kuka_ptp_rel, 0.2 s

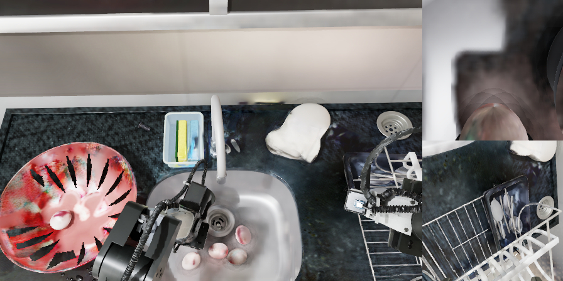R joints -14 77 98 -83 -5 -87, 276 -283 312, 47 -3 -88, 85 -26 46, 56. L joints -23 138 70 -16 -3 -7, 367 83 -138, 13 0 -99, -28 -96 -4, 39. Camera 77 19 912, 49 0 -87, -2 -100 -1

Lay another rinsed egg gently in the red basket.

R: GRIP(56.0)
L: PTP_REL {A1 0.20, A2 -5.96, A3 -0.65, A4 -5.16, A5 0.77, A6 -0.32}
L: GRIP(34.4)
